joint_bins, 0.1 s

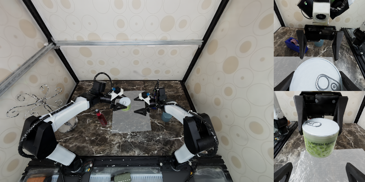R joints 14 95 57 -7 -71 -42, 313 -60 200, -1 98 -21, 100 1 -2, 94. L joints -25 95 71 -19 58 36, 316 12 235, 1 -93 -36, -100 -3 3, 74. Camera -58 -57 797, 64 -1 -77, -1 -100 1

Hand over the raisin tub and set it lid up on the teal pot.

128 128 128 128 128 128 255 128 128 128 127 128 129 170
